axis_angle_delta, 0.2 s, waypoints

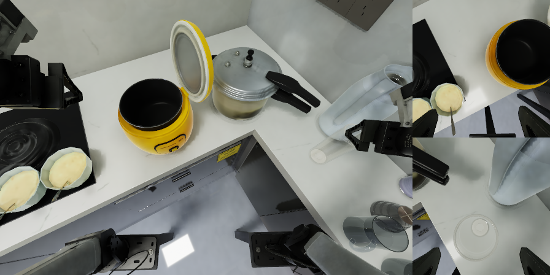R 250 -410 200, 57 -7 -82, -13 -99 0, 92. L 275 279 320, 47 1 -88, 2 -100 -1, 92. Camera 61 1 562, 46 -2 -89, -2 -100 1

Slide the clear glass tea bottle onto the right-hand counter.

right position: 0.5 0.8 0.1; rotation: 0.13 -0.40 0.91 4.8
